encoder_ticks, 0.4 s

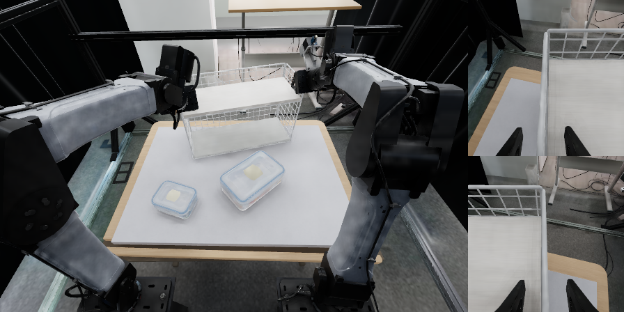R joints -5 114 101 -25 -15 -12, 567 -239 231, 79 19 -59, 24 -97 0, 42. L joints -19 97 81 -26 -27 -21, 470 145 233, 78 21 -59, 25 -97 -2, 42. Camera -55 -34 585, 65 2 -76, 1 -100 -2
1987,3342,3192,1767,1872,1914,42,1826,3146,2967,1755,1737,1805,42

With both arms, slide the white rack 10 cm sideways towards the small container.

1987,3342,3192,1767,1871,1914,0,1827,3144,2964,1755,1738,1805,0
